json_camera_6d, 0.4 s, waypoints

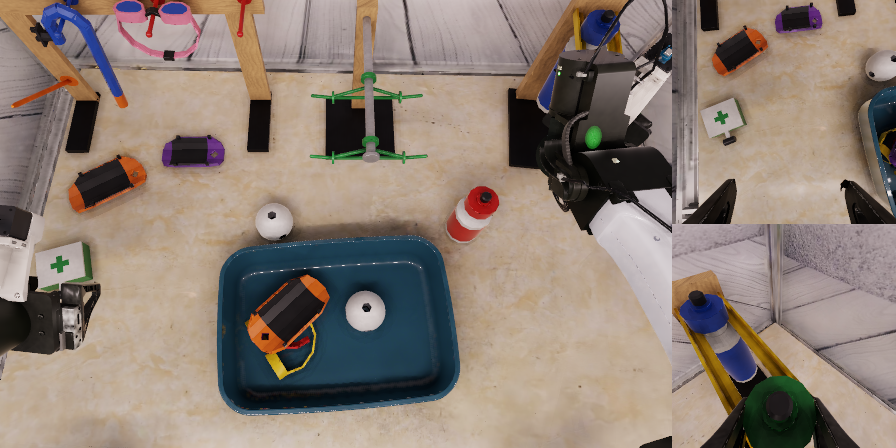R 364 -153 593, 65 -43 63, 69 69 -24, 46. L -329 78 536, 6 -22 97, 99 10 -3, 79. Camera 754, 0 -34 -94
{"right": {"position": [0.364, -0.153, 0.593], "rotation": [0.330, -0.587, -0.739, 0.687, 0.686, -0.239], "gripper": 0.046}, "left": {"position": [-0.329, 0.078, 0.536], "rotation": [0.089, -0.971, -0.224, 0.995, 0.099, -0.034], "gripper": 0.079}}

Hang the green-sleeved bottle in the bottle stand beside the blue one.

{"right": {"position": [0.366, -0.162, 0.599], "rotation": [0.329, -0.593, -0.735, 0.699, 0.676, -0.233], "gripper": 0.031}, "left": {"position": [-0.329, 0.078, 0.536], "rotation": [0.089, -0.971, -0.222, 0.994, 0.099, -0.035], "gripper": 0.079}}
